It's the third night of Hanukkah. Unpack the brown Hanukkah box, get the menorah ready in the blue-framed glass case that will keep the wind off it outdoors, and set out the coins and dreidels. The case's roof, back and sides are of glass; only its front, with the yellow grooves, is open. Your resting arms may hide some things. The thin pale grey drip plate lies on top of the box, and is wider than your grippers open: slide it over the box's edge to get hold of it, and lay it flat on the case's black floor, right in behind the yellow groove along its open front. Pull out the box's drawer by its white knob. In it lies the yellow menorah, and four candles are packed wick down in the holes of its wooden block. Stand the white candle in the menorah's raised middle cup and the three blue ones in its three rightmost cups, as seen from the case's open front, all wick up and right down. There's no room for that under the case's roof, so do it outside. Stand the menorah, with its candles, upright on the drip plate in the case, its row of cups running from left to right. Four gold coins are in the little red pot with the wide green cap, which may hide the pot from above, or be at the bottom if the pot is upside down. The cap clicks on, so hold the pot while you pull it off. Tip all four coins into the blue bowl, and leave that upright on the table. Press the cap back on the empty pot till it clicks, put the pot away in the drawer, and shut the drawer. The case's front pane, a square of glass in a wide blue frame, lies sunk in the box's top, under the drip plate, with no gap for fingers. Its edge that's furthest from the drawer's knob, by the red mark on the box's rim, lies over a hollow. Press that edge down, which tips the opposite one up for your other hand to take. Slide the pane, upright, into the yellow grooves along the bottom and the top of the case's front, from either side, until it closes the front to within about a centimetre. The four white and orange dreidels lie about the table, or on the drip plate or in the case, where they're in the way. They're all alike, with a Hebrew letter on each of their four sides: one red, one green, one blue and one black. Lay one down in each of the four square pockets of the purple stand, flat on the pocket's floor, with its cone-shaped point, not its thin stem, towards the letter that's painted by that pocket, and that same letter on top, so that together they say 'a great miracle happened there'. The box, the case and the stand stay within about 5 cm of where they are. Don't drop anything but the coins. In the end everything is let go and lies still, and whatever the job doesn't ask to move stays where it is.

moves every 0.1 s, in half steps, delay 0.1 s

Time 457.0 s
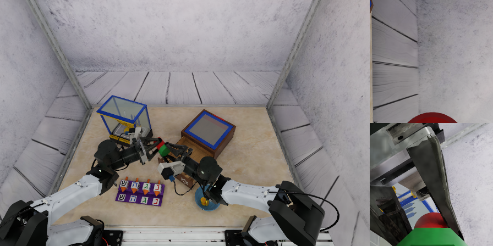C549 R478656348418487556537414534048 L476655355590498544499400498035

R503510510496504496490 L527500458500526502490
R503510508496504496490 L522500465500522502490
R503510508496504496490 L520500465500522502490
R503510508496504496490 L520500465500522502490
R503510508496504496490 L520500465500522502490
R503510508496504496490 L522500465502522502490
R503510508496504496490 L520500465502522502490
R503510508496504496490 L520500467500522502490
R503510508496504496490 L520500467500522502490
R502508506 L516500473500518502490
R500506504498502498490 L513498479500514500490
R500506504 L509498483500510500490
R500504502 L505498490502506500490
R500500500500500500490 L502498496502502500490
R500500498 L498498500500498500490
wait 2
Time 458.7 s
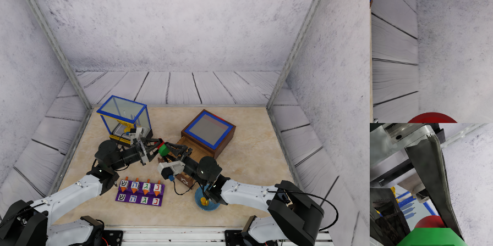C549 R478656348419487557537414534048 L477655354590498543499400498035

hold
hold
L498498500500500500540
L498498500502500500540
L498498500500500500537
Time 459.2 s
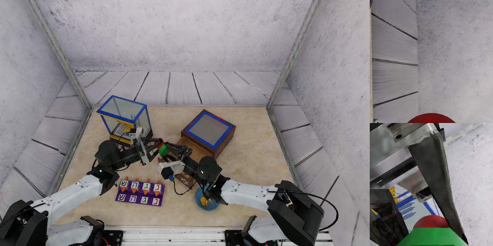C549 R478656349419488557537414534048 L477655354590498543499400498073

L498498500500500500505
hold
hold
L496498502
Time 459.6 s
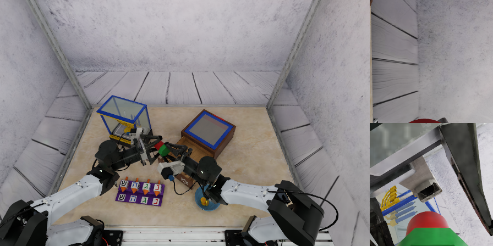C549 R478656349419488557537413534048 L477655354590498543499400498077

L496498502
L467498488
L436500474
L417512463496496506460
L417528461489494513460
L448588465464482536460
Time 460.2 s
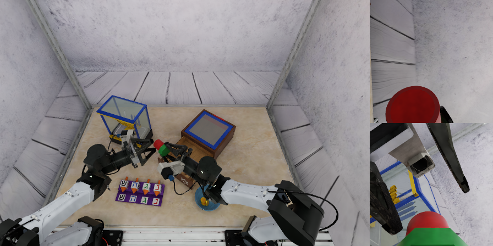C549 R478656349419488557537413534048 L466653349589496545498400495038

L470646474444468558462
R517518517472518498490 L483694481425454577470
R532538532442534496490 L475712490418442590494
R545558545413550494490 L458710499422436595500
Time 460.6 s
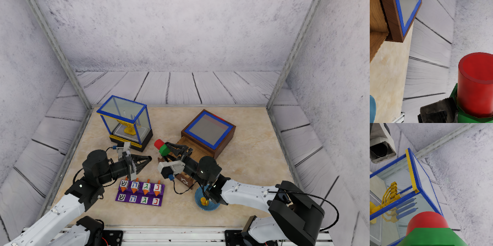C549 R480658351422494563538416539048 L467671342580532550524405523000

R547570549399556493490 L444702502428432597500
R553596551389560489490 L451672523451444573500
R559620548383562486490 L467634542473458550500
R567634544379562482490 L473570542494470524500
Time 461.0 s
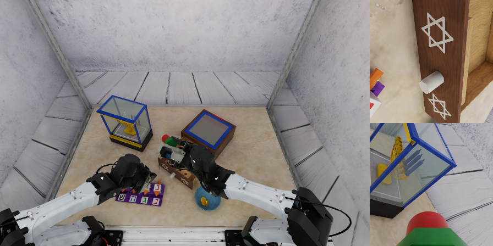C549 R485659358440524576552439560048 L466700341548575546549434556000

R573644539376564480490 L482526533503480510500
R578644529374564480490 L485502523506486504500
R577638515377562482490 L485502515502490504500
R574630503375560484490 L483506511500492506500
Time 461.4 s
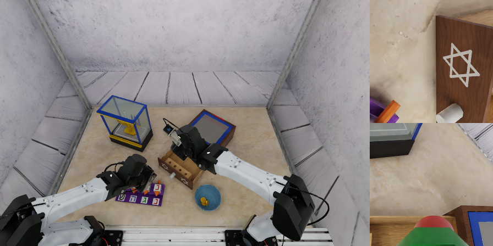C549 R493672370467566568570469564048 L466702344544575549548434558000

R572624493375558486490 L483508509500492506500
R561620476395546489490 L484508507500492506500
R547616457417534489490 L484508507498492506500
R532612442441518492490 L482508507498492506500
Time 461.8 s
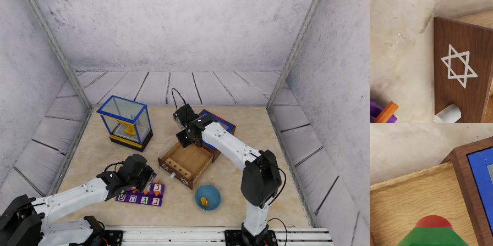C549 R502686377485591538585493551048 L465702345544575550547434558000

R513598449462508494490 L482508507498492506500
R506594464474504498490 L484508507498492506500
R502598472480504497490 L484508505498494506500
R499584482486502499490 L484508507498492506500
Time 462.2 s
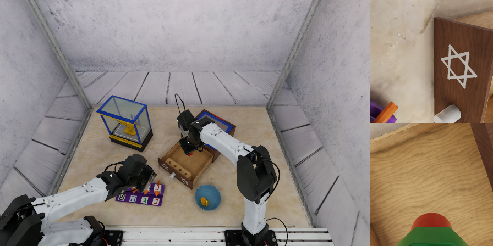C549 R504697372488595527587497550048 L465702345544575550547434558000

R497572486488502501490 L484508507498492506500
R499560486488502501490 L484508507498494506500
R499554486488502501490 L482508507498494506500
R501556482488502499490 L484508507498494506500
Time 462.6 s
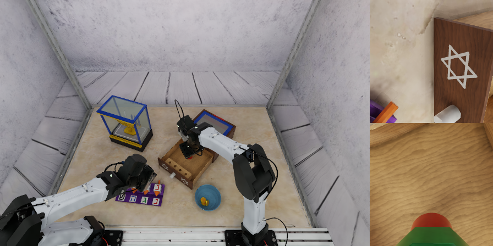C549 R503703373487595528587498549048 L465702345544575550547434558000

R503558480486500499490 L484508505498494506500
R505552480486500497490 L484508505498494506500
R505542480486500497490 L486508505498494506500
R503536478486500497490 L486508505498494506500
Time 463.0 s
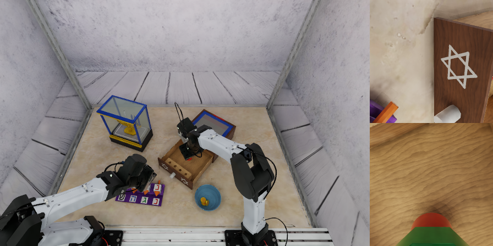C549 R503707373486595528587498549048 L465702345544575550547434558000

R505534478486500497490 L484508505498494506500
R506534476486500497490 L484508507498494506500
R508534475484500495490 L484508507498494506500
R508534473484500495490 L484508505498494506500
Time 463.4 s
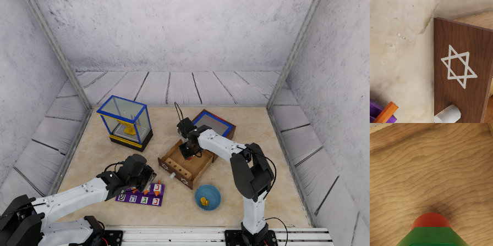C549 R503707374486595529587498549048 L465702345544575550547434558000

R508534473484500495490 L484508505498494506500
R508534473484500495490 L484508505498494506500
R508534473484500495490 L484508505498494506500
R508534473484500495490 L486508505498494506500
R508534473484500495490 L486508505498494506500
R508532475486502495490 L488508503498496506500
R509522479488502497490 L488508503498496504500
